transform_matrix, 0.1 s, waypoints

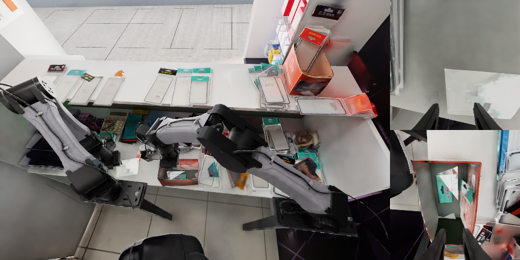R 161 154 -193, 0 -1 -100, 100 8 -1, 24. L 157 472 -310, -2 -1 -100, 36 -93 0, 45. Camera -83 -8 474, 52 11 -84, 12 -99 -6
right matrix: -0.085 0.996 -0.004 0.161 0.996 0.085 -0.013 0.154 -0.012 -0.005 -1.000 -0.193; gripper: 0.024
left matrix: 0.933 0.360 -0.018 0.157 0.360 -0.933 -0.010 0.472 -0.021 0.003 -1.000 -0.310; gripper: 0.045

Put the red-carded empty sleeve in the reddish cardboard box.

right matrix: -0.081 0.997 0.000 0.161 0.997 0.081 -0.019 0.153 -0.019 -0.001 -1.000 -0.195
left matrix: 0.941 0.338 -0.021 0.158 0.338 -0.941 -0.006 0.478 -0.022 -0.001 -1.000 -0.321; gripper: 0.046
